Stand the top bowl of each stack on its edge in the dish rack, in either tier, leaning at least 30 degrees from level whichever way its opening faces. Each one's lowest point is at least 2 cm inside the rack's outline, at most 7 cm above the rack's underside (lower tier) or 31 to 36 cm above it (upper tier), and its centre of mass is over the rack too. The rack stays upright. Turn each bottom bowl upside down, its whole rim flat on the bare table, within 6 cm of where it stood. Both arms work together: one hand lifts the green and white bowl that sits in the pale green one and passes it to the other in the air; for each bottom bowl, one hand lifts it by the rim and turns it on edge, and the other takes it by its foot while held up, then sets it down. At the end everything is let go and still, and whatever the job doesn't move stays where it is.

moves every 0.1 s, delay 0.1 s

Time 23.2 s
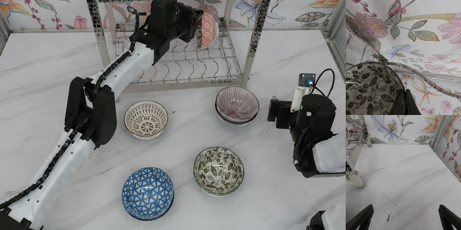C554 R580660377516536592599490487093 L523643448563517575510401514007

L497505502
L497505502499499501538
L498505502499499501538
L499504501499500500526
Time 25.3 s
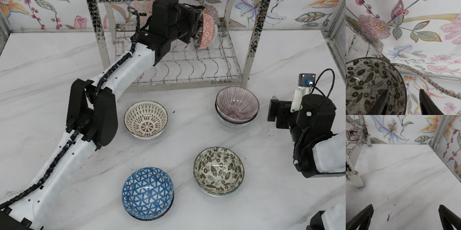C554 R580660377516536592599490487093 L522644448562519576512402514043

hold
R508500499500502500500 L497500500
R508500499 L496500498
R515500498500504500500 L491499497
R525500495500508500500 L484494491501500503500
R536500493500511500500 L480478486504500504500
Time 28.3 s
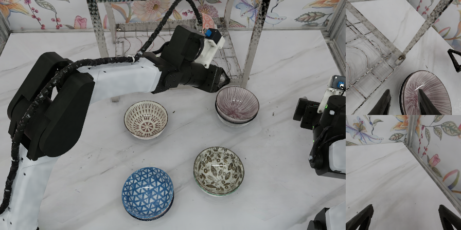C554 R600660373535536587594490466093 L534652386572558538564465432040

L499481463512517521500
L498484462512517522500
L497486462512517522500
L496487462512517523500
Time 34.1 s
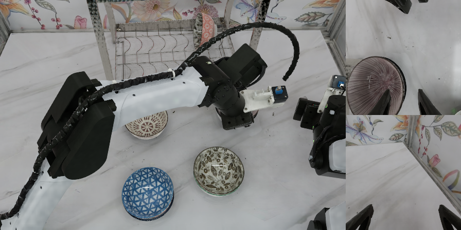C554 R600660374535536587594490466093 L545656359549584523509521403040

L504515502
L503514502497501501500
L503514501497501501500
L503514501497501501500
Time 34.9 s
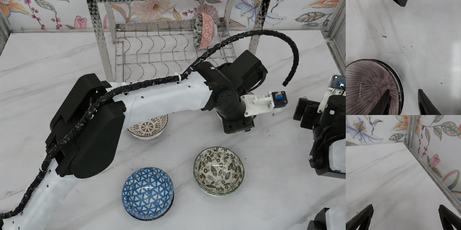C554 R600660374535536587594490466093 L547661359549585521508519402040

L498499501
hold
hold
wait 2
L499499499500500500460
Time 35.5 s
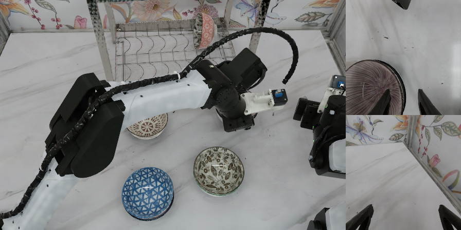C554 R600660374535536587594490466093 L547661360549585521508519402040

L500499499500500500460
L500499499500500500484
hold
hold
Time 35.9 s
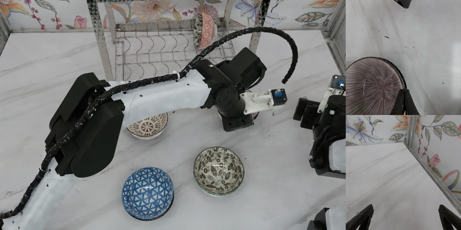C554 R600660374535536587594490466093 L546661360549585521508519402005

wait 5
L500495500
L499491500
L499478500
L500465499
L501450500499498495496
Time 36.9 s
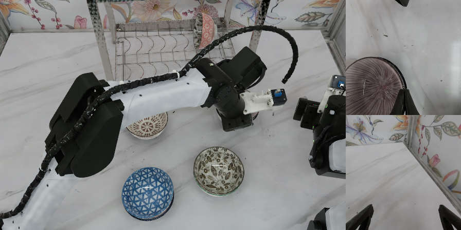C554 R600660374535536587594490466093 L545659359547586519508518402005

L501442502499496491496
L497443501496492487496
L493440502495489483496
L492437506494487478496
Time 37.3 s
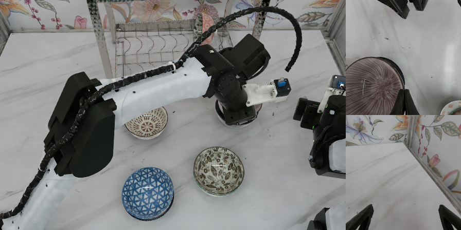C554 R600660374535536587594490466093 L545651358549586516512512401005

L492440510493485476496
L495450513492485474496
L498459514492485474496
L499464513491485473496
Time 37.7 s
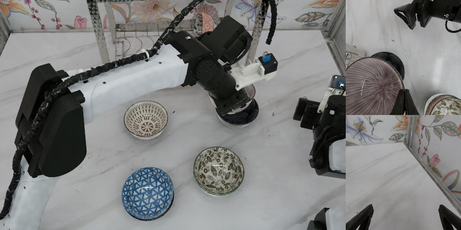C554 R600660374535536587594490466093 L540642358559579515528497404005

L501463513492486472496
L502458514493486471496
L502453515494486470496
L502451516494486469496
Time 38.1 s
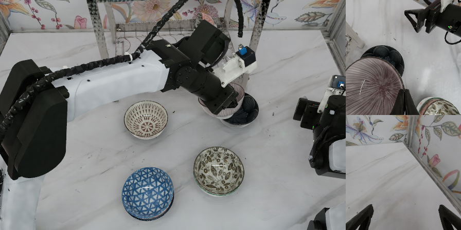C554 R600660374535536587594490466093 L536643359568572514542477412005

L501451516495486469496
L500452516495486470496
L499453515495486470496
L499453516495486470496
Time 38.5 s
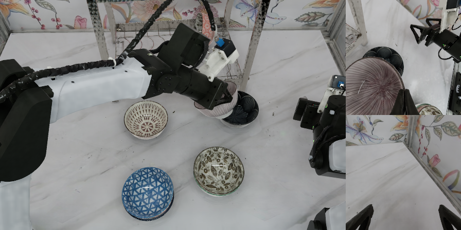C554 R600660374535536587594490466093 L533640361577561518550458424005

L498453516495487469496
L497453518495487469497
L496454519495487469496
L495454522495487470496
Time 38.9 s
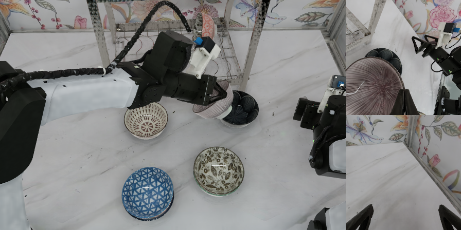C554 R600660374535536587594490466093 L530640364584549523552439441005

L495454525495487470496
L494453531495487470496
L494454535495487470497
L496457539495488471496
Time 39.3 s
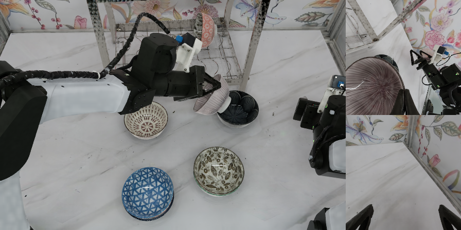C554 R600660374535536587594490466093 L527636371588536532547422459005

L496465542494489472496
L497472543492489474496
L498470545492489474497
L499462547494488472497
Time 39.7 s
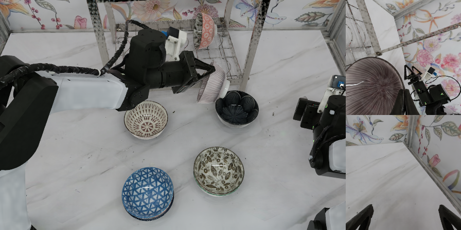C554 R600660374535536587594490466093 L525636381588525540536409478005

L499456548496488471497
L498462550495487472496
L496471552493486473497
L497479552492486475496
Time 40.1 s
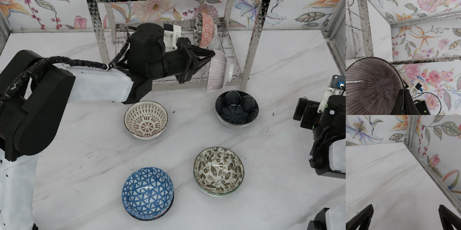C554 R600660374535536587594490466093 L526632393588513546518402495005

L499485548492486477496
L499487538495489481496
L501488530496491484497
L501487525498492485497
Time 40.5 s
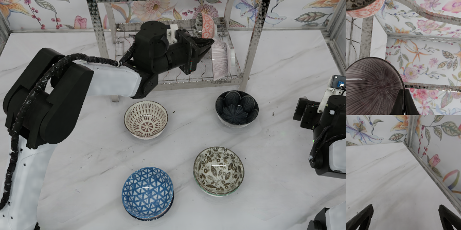C554 R600660374535536587594490466093 L526634405583507555502401510005

L502486523499493487497
L502485520501494488496
L502482518502495489497
L501479514504496490497
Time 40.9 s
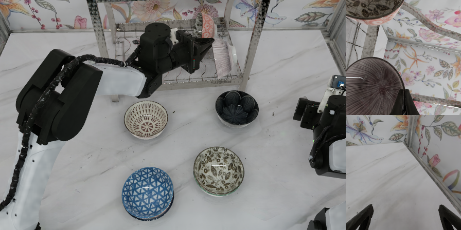C554 R600660374535536587594490466093 L527638410581507558495402519005

L501479513505496490497
L501478513505495490497
L502479514505495490497
L502479514505495491497
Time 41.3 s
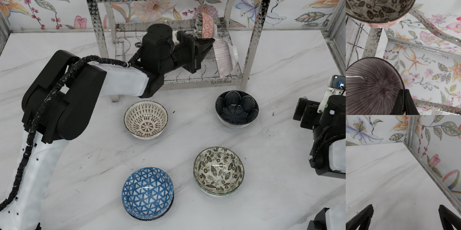C554 R600660374535536587594490466093 L528640412580507559492403523005

L501476512507496491497
L500474509508497492497
L500473508508497493497
L500473507509497493497
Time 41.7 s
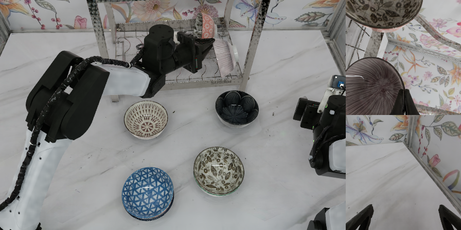C554 R600660374535536587594490466093 L528641414579507561489404525004

L500473507509497493497
L500473507509497493497
L500474506509498494497
L500478504508498495497
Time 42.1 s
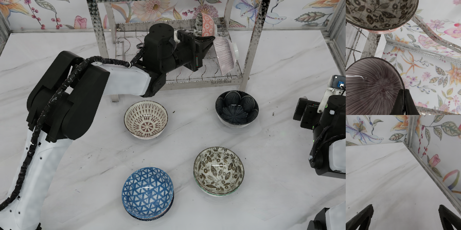C554 R600660374535536587594490466093 L529639415578505562487404523004

L500483502506499496497
L499489500504500497497
L499494500
L500498499
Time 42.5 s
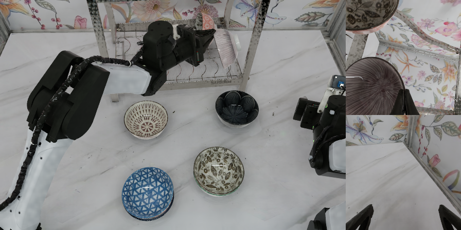C554 R600660374535536587594490466093 L528634416578498563484403518004

hold
L501502499
L501503499
L501503499
L500502500
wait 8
L501509499501500501497
L502516499
L502516500
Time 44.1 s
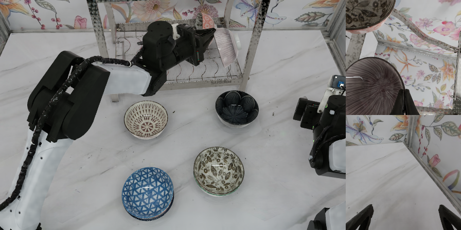C554 R600660374535536587594490466093 L529635416578497563483403517004

L499515500
L498509500503499501497
L497504499503499500497
L497504499503499500497
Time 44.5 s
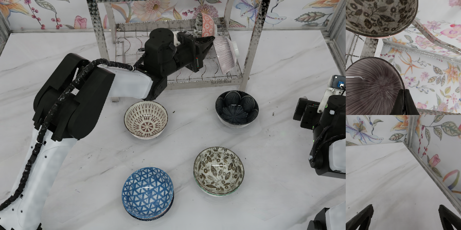C554 R600660374535536587594490466093 L529641416578500563484403519004

L497505499503499501497
L496509499
L496512498501499502497
L496513498
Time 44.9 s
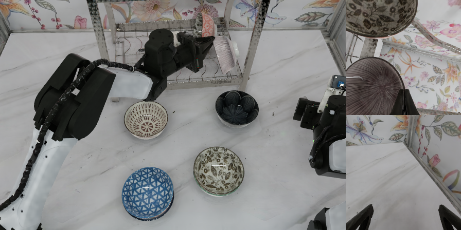C554 R600660374535536587594490466093 L529641416578499563484403519004

L496512498
L496511498
L497510497
L497508497
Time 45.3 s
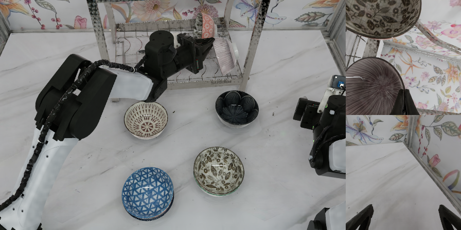C554 R600660374535536587594490466093 L529643416578500563484403519004

L497507497
L497506498
L498506499
L499506499
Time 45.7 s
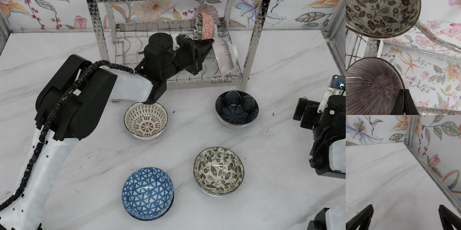C554 R600660374535536587594490466093 L528643416578498563484403517004

L499506500
L500506500
L500506500
L500506500
L500506500
L500506500
L500506500
L500505500
L500505500
L500505500
L500505500
L500505500
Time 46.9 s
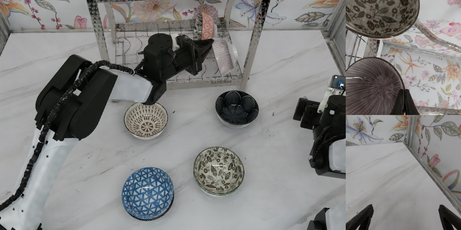C554 R600660374535536587594490466093 L528643416577498563484402516004

L500504499
L500504499
L500504499
L500504499
L500504499
L500504499
L502503499498501504497
L503501500498501508497
L507500500497501515497
L509499501497501520497
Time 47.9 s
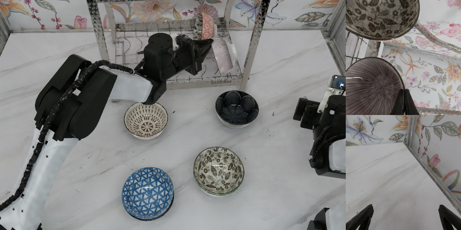C554 R600660374535536587594490466093 L528643416577500564487402516004

L510499500497501523497
L510498500497501524497
L510497497498501519497
L512495494498502516497
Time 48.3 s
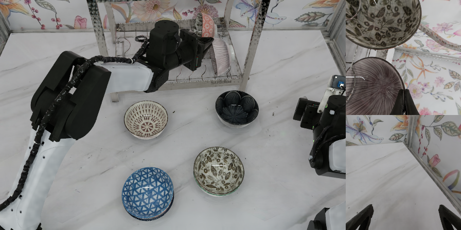C554 R600660374535536587594490466093 L529644419575517565505402519004

L510495493499502515497
L508495493498501512497
L505496493498501508497
L503496494498501505497
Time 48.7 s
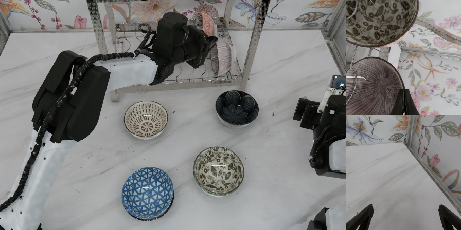C554 R600660374535536587594490466093 L531644418573525564517403519004

L503496494498501504497
L503496494498501504497
L503496494498501504497
L503496494498501503497
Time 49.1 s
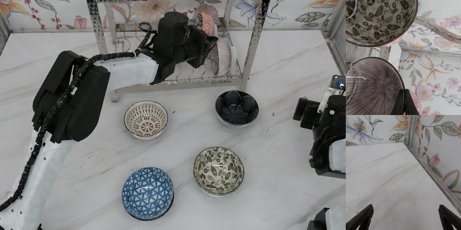C554 R600660374535536587594490466093 L531644418573526564518403519004

L502496494498501503497
L502496495498500502497
L502496495498500502540
L502496495498500502540
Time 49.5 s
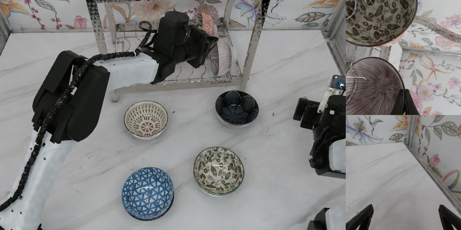C554 R600660374535536587594490466093 L531645418572528563520404520011

L502492497500500500527
L502480503505500497500
L500474507507499495500
L499474508507499495500
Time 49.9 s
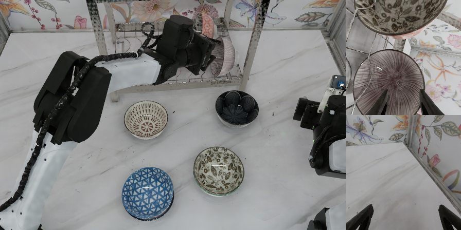C554 R600660374535536587594490466093 L532650415571536560525407526044

L500475507507499495500
L501478506506499495500
L502483504505500496500
L501490503503500498500
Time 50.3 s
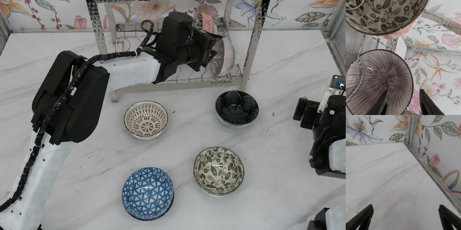C554 R600660374535536587594490466093 L532645415572532561523405522044

L501496502
hold
hold
hold
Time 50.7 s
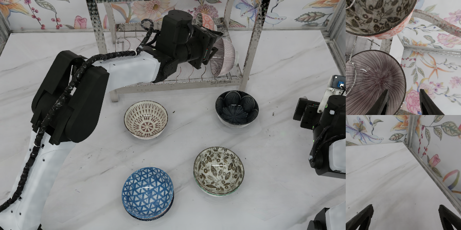C554 R600660374535536587594490466093 L533643416573529562521404521044

L500502500
L500503500
L500503500
R494499497499498501500 L495503498
R489498494497496501500 L491502496
R477495486494491502488 L483502492501501502500
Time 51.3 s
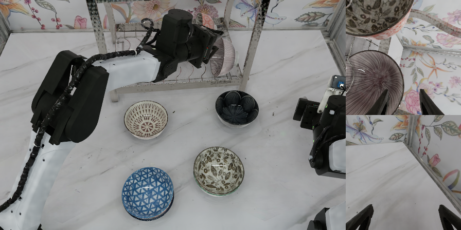C554 R600660373535536587594490467093 L533643416573529562521404520044

R466493479491487503488 L476503487502503503500
R468500479491488503493 L478503490503503503500
R467510475486487503489 L481503487506505505500
R465519471482487504489 L485506483508508507500
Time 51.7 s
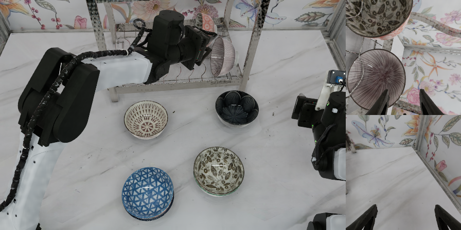C554 R592652371525536590597492477079 L527641413573529562523404517044

R464517470482486504494 L488510479507509508500
R463512468484485504489 L490508476509511509500
R463513467482485504489 L491506475510512510500
R465511469483486503494 L491507475509511511500
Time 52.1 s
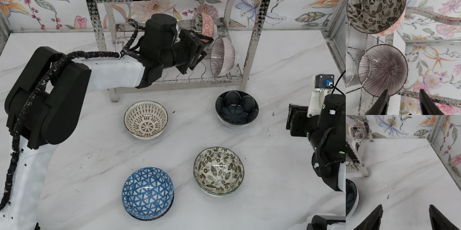C554 R581653363511547588599493491064 L524642407576530558531405508044

R465506469484486503489 L492505475510511511500
R466503468485486503489 L492507473510512512500
R468501469486486503494 L492510473509512512500
R468500467485486504489 L492511471508512513500
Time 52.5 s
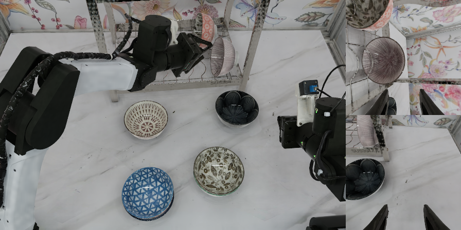C554 R570652355496557582600495508050 L523639401578530554540409493044

R468499465485486504489 L492513469508513514500
R470499465486487504494 L492516469506512514500
R470499463485487504500 L492517467506513514500
R471499461485487504500 L492518466506513515500
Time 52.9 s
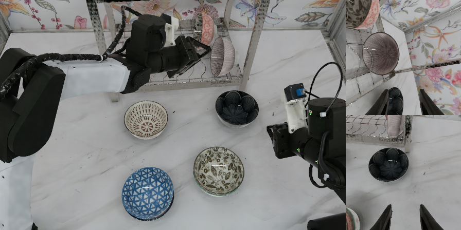C554 R560650347482564575597499524040 L520636395581531550547415477044

R473498464486488504500 L492520468505512515500
R474499462486487504500 L492519466506513516500
R474499460485486504500 L492519462507515517500
R480498467488488503500 L493521465504513514500
